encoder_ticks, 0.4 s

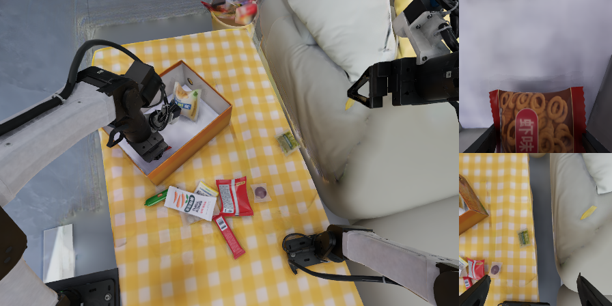R joints -13 77 100 -86 -7 -11, 272 -352 309, 47 2 -88, -1 -100 -3, 92. L joints -31 119 92 -64 1 24, 336 103 51, -1 -1 -100, -82 -57 1, 74. Camera 90 -17 612, 32 -15 -93, -19 -98 9
1895,2927,3182,1075,1971,1928,92,1690,3402,3100,1323,2063,2323,74

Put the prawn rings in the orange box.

1895,2927,3182,1075,1971,1928,92,1700,3422,3086,1333,2071,2334,92
